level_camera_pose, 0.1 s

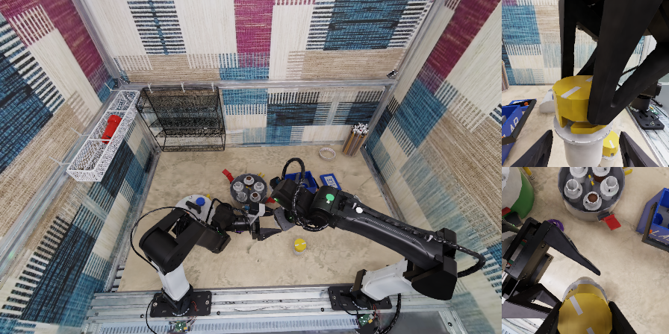R 94 659 331, -25 88 41, 86 1 51, 42. L 82 710 331, 100 -5 1, 1 0 -100, 65. Camera 882, -1 78 63, 100 1 0
R523665333475588541586501551042 L520678333600495501501500400065

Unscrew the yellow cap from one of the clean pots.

R523665333475588541586501551027 L522677334600494503503500400065
